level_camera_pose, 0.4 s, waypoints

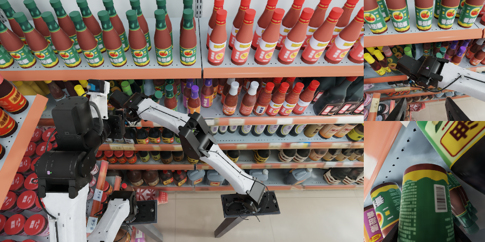R -157 765 595, 21 63 75, -61 -51 61, 59. L -198 489 355, 10 50 86, 99 0 -12, 51. Camera 881, -2 84 55, 100 2 0
R461691399521563575439449561059 L450622339510550586599500488051

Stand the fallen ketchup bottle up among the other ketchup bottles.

R462694402525562575414478546018 L450622339510549587599500488051
